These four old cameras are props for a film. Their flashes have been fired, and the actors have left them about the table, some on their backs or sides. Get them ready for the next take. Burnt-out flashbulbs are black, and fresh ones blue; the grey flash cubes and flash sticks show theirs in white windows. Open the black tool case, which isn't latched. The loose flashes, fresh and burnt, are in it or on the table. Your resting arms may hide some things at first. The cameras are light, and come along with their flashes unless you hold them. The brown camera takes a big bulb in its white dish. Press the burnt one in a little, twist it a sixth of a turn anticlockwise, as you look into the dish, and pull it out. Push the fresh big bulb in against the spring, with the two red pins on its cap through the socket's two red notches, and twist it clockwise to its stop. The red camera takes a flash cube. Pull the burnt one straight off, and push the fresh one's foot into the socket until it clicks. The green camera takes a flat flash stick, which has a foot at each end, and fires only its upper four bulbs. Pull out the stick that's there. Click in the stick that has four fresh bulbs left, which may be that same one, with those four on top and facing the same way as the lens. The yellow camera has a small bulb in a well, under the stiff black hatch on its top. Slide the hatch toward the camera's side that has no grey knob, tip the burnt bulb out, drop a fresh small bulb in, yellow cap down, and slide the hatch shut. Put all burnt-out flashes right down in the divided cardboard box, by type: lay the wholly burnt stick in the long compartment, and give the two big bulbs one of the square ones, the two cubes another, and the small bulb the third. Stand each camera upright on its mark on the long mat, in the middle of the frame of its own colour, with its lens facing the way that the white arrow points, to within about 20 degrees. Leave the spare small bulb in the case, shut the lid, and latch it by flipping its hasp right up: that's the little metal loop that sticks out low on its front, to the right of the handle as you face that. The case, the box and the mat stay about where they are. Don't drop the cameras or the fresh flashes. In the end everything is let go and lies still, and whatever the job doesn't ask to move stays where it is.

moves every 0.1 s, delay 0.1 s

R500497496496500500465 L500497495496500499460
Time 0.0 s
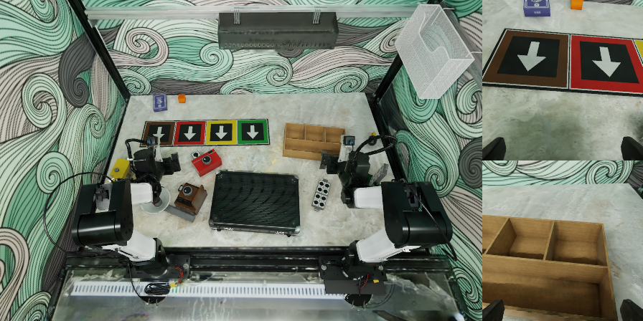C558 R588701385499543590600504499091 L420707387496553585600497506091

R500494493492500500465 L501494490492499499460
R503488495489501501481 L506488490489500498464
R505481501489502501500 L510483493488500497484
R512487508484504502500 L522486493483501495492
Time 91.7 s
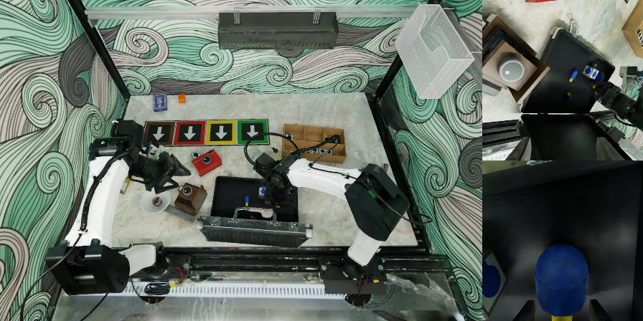C558 R532716337498600498596501471040 L451672341556581514573443538051

R499500500
hold
hold
hold
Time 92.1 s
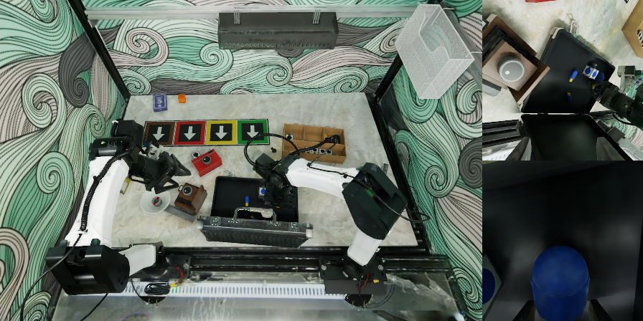C558 R532717337498600497596500471040 L451672341556581514573443538051

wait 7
R500499501500500500465 L515498510491497495505
R500500501500500500465 L530496520482493489505
R500500500500500500483 L548497533474492485500
R500500500500500500491 L560498539469491483500
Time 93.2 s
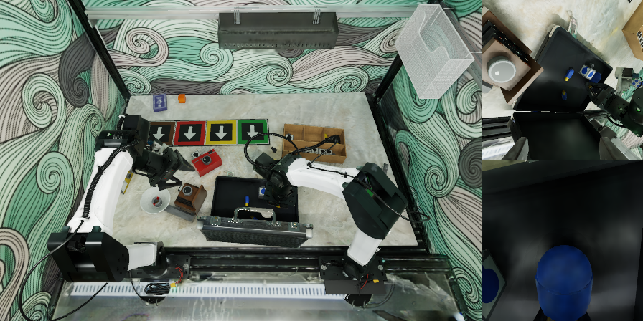C558 R532717337498600497596501470016 L455673345559581507570445546055

R501500499500500500491 L566500541467490484500
R502500498500500499491 L568503541466490484500
R503498497 L564508536468491486500
R504495496499500498490 L561512532470493488500
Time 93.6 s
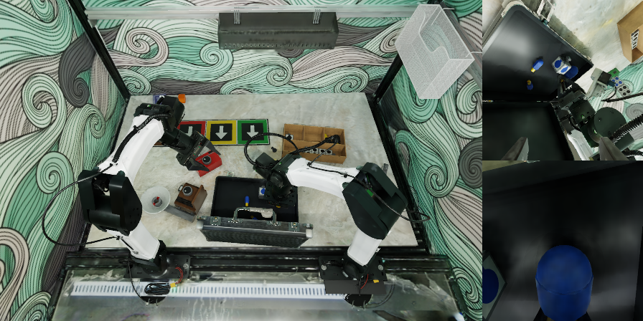C558 R532717337498600497596501470016 L475676358569571486560456567055

R505489495498499498490 L552513524475495491500
R506483495498499498490 L545513519480497493500
R502473499500495499490 L528506508486498495500
R500465503502491501490 L516499502492499496500
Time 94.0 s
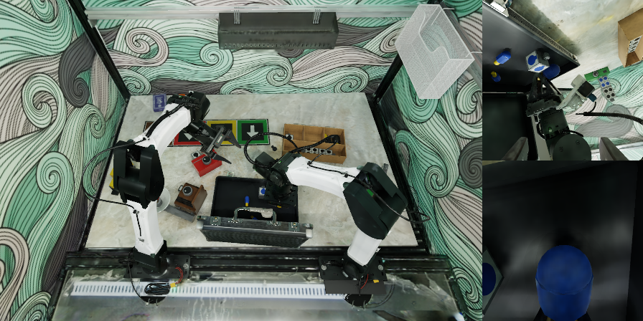C558 R533715337500600495596498471016 L490682367573563474554469578055

R491451517510480506490 L507495497495499497500
R483441529516471510490 L506495496496500497500
R480445536522464512490 L505496496496500498500
R480455538525459512490 L505496496497500498500
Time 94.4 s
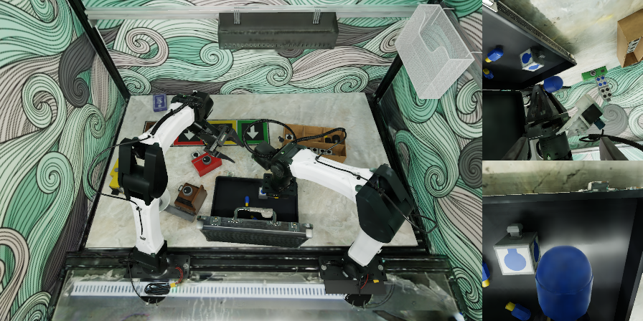C558 R529705342495600500599505485016 L492682368574561473553471580055

R483473533527457509490 L504498496497500498500
R481481532529456508490 L503500496497501499500
R479485530532457508490 L502501497
R477483531535458509490 L501502498
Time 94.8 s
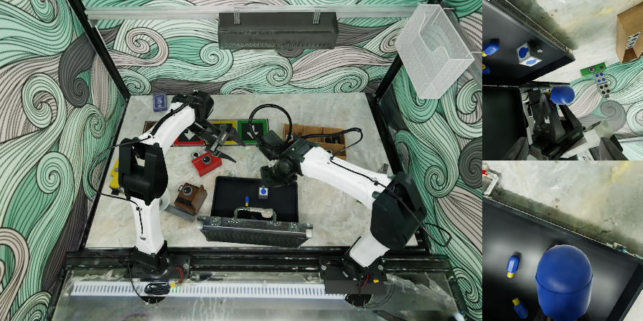C558 R524696353480596518594513531016 L493681367576559472552471580055

R473478532539461511490
R468472533542463513490
R466473531543467513490
R465473530542471513490
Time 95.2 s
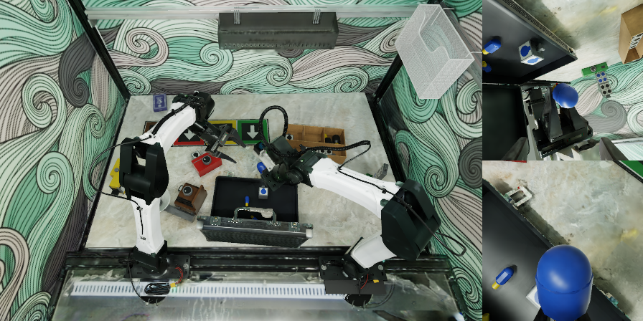C558 R520696360466588534575503566016 L493681367576559471553472580055

R468478525538476512490
R471480521535479512490
R476484515528484511490
R481488509522487509490
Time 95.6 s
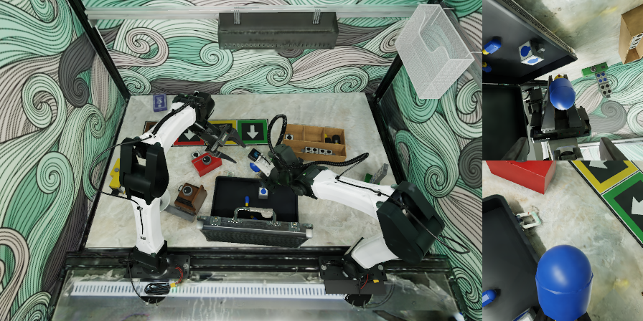C558 R514697365455576546559487579016 L493681367576559471553473580055

R484486508516491508490
R486486506511494507490
R488486504508496507490
R490488503506497506490
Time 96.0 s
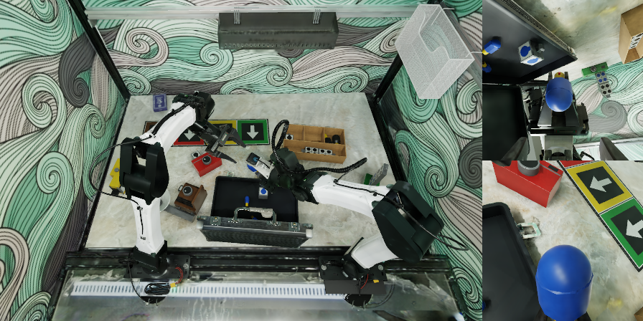C558 R512696367448568552552477582016 L493681367576559471553472580055

R492490502505498506490
R492491501504498506490
R493492501504498505490
R494492501503499504490
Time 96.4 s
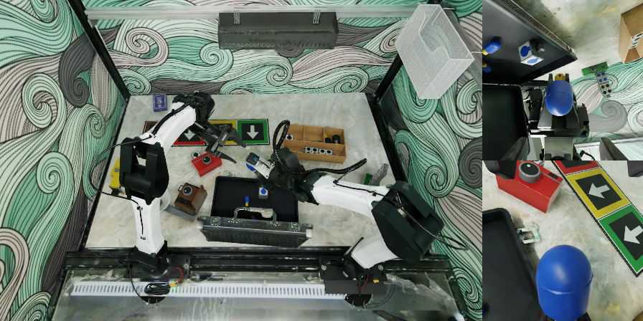C558 R511696367446566553552476582016 L493681367576559471553472580055

R496493501502499503490
R498495501
R500497500
hold
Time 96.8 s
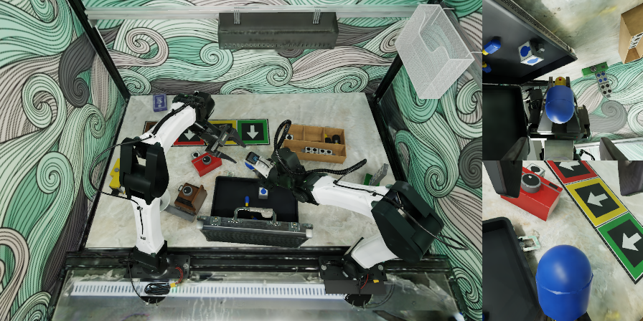C558 R510694368444563554552476582016 L493681367576559471553472580055

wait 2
L502503501501499500500
L505505502502499499500
L508509501
L510512498
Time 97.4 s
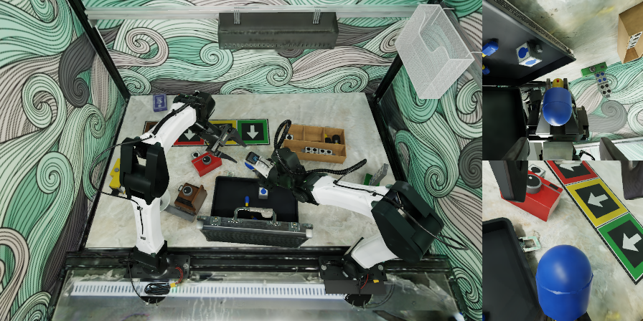C558 R509694368444563554551476582016 L494682367576559471553471580055

L511512496
L512511495
L512509495
L512506495
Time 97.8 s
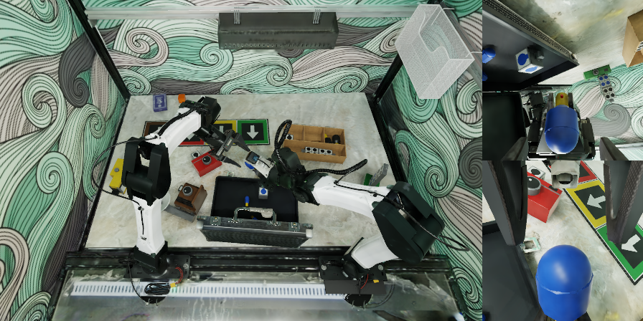C558 R509693368443562554552476582016 L498687365575559470554472580055

R500502499 L510502496
L508499497502498499500
L506495498502498499500
L504493498502498499500
